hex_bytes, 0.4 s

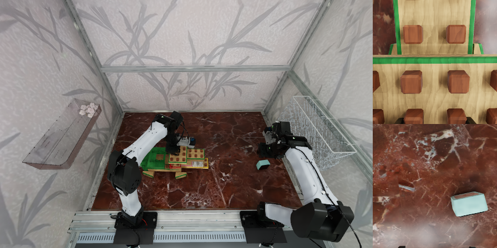R 391 697 386, 3 93 36, 100 0 -9, 50. L -55 721 415, 20 98 0, -4 1 -100, 45. Camera 886, -1 77 64, 100 1 0

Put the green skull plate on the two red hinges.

8008008008008008007847ED81A8227DE7F2800FFF
